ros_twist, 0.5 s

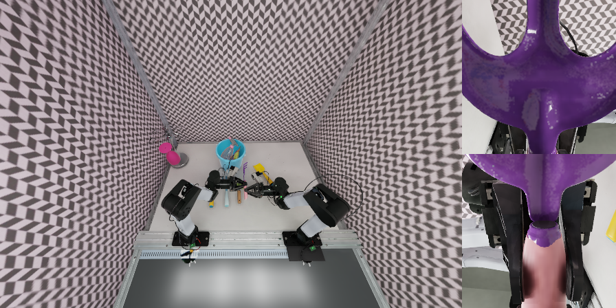R 211 -5 166, 1 100 -1, 16 -1 -99, 25. L 247 0 171, -2 -100 -2, -16 -1 99, 22. Camera -113 67 888, 64 1 -77, 0 -100 -2

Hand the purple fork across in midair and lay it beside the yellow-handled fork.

right_twist: {linear: {x: -0.005, y: -0.005, z: -0.002}, angular: {x: 0.00, y: 0.02, z: 0.03}}
right_gripper: {position: 0.055}
left_twist: {linear: {x: 0.000, y: -0.001, z: -0.001}, angular: {x: 0.00, y: -0.01, z: 0.02}}
left_gripper: {position: 0.000}
